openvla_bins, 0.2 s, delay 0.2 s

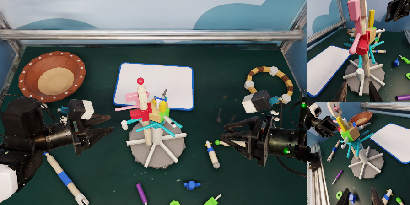R 178 75 539, -82 -8 56, 52 -50 69, 31. L -122 56 581, 90 -19 40, 38 80 -47, 36. Camera 703, 1 -54 -84

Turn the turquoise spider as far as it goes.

128 128 128 128 128 128 84 132 128 129 127 128 129 96
